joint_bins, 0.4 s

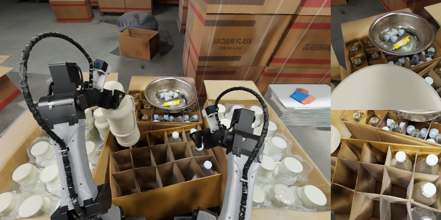R joints -21 67 87 -74 -37 -28, 271 -169 648, 65 38 -65, 38 -91 -15, 93. L joints 15 91 133 -75 31 20, 361 179 788, 83 -31 -46, -36 -93 -3, 85. Camera -80 -5 1142, 70 -3 -71, -2 -100 2

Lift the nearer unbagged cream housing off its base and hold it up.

126 122 109 150 79 111 255 100 133 125 100 142 152 120
